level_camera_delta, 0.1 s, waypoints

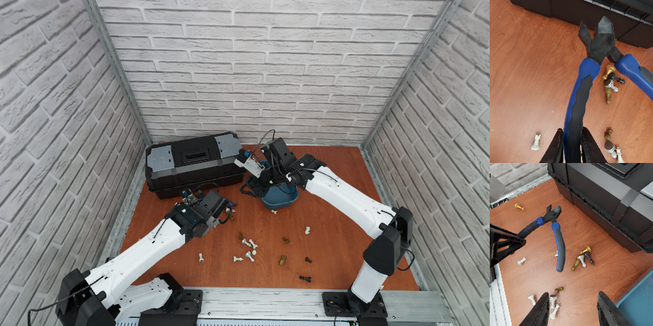R 13 630 418, -66 73 21, 45 16 88, 46. L -136 723 341, -14 85 50, 86 -15 49, 16. Camera 880, 1 77 63, 100 -1 0

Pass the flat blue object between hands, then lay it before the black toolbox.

R529468492498497498501 L500500500500500499484
